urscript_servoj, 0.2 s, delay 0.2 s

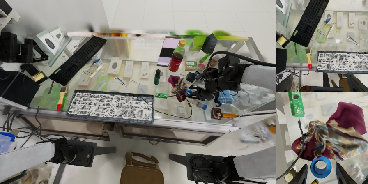R joints -2 105 60 -37 -31 -75, 334 -233 27, 14 51 -85, 97 -25 0, 48. L joints 14 77 99 -85 5 12, 269 361 308, 47 3 -88, 2 -100 -2, 92. Camera 50 -9 555, 45 8 -89, 10 -99 -4
servoj([-0.0353, 1.8255, 1.0386, -0.6507, -0.5381, -1.3035]) # right
rq_move(122) # right
servoj([0.2376, 1.3370, 1.7237, -1.4818, 0.0940, 0.2038]) # left
rq_move(0) # left

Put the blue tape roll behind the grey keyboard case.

servoj([-0.0259, 1.8485, 1.0421, -0.6472, -0.5236, -1.2841]) # right
rq_move(120) # right
